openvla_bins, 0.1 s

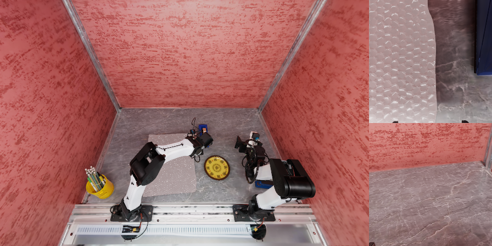R 376 96 909, 9 -64 76, 99 12 -2, 94. L 51 165 922, -3 17 98, 100 -7 4, 51. Camera 887, 1 -63 -78

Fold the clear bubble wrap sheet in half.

128 128 128 128 128 128 255 127 130 134 128 128 128 134
